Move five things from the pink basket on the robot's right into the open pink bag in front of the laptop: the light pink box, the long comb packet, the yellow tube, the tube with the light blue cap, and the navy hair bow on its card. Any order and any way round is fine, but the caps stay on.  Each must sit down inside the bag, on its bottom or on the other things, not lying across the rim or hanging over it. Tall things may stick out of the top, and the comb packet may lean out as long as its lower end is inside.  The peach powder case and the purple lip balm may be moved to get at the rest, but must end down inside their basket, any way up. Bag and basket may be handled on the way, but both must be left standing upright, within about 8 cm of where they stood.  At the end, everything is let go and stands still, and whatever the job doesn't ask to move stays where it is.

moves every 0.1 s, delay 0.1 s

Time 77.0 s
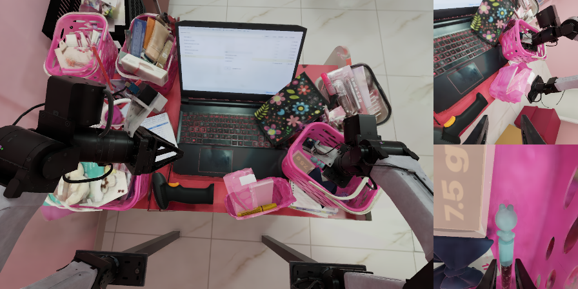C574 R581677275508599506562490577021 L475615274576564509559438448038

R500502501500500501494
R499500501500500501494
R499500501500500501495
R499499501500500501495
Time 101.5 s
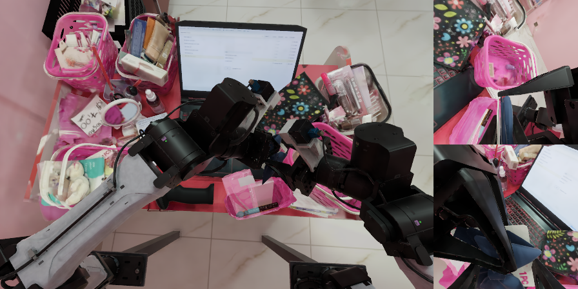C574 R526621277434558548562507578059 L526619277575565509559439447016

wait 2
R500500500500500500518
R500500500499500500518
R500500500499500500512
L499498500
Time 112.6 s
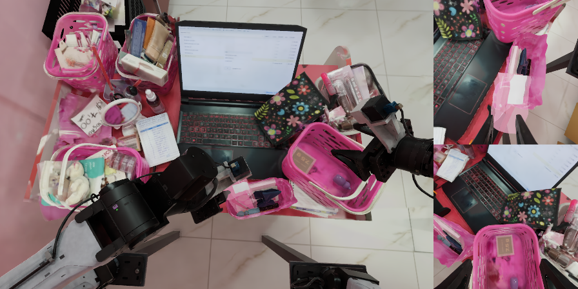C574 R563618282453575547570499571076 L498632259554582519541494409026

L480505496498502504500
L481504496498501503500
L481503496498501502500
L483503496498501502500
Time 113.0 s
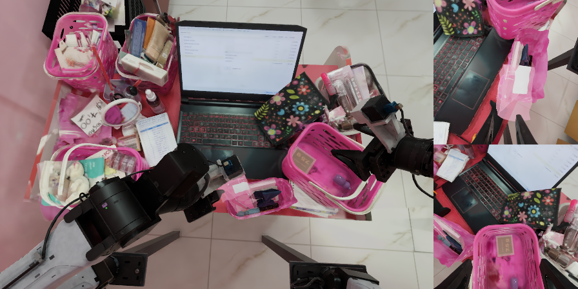C574 R563618282453575547570499571076 L495631259554582518540494409026

L486506495498501503500
L489508495498501503500
L490508495498501503500
L490508495498501503500
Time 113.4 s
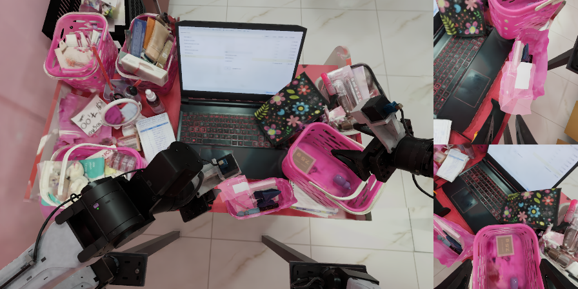C574 R563618282453575547570499571076 L494631259554582519541494409026

L490508495498501503500
L491507496498501503500
L494504498
L497502499
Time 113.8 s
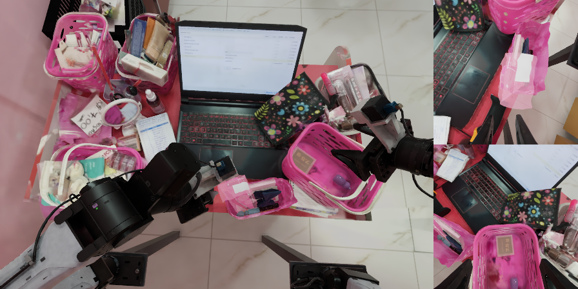C574 R563618282453575547570499571076 L492632258553583517540493409026

hold
hold
hold
hold
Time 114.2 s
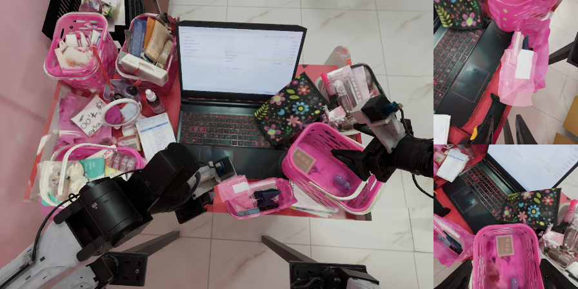C574 R563618282453575547570499571076 L491633258552584516540493408026

hold
hold
hold
hold
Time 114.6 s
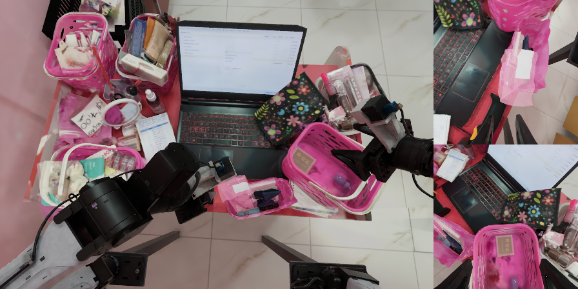C574 R563618282453575547570499571076 L491633258552584516540493408026

hold
hold
hold
hold
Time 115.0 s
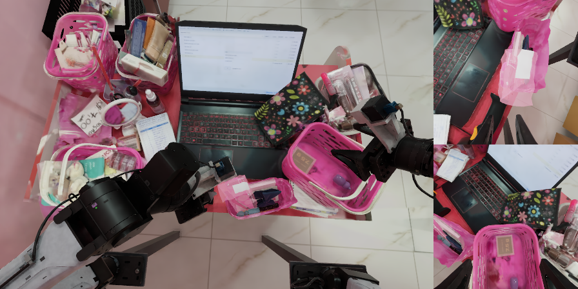C574 R563618282453575547570499571076 L491633258552584516540493408026

hold
hold
hold
hold
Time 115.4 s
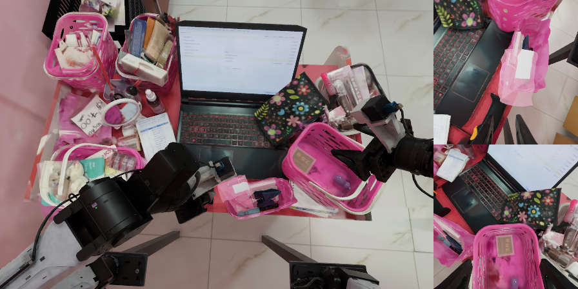C574 R563618282453575547570499571076 L491633258552584516540493408026

done
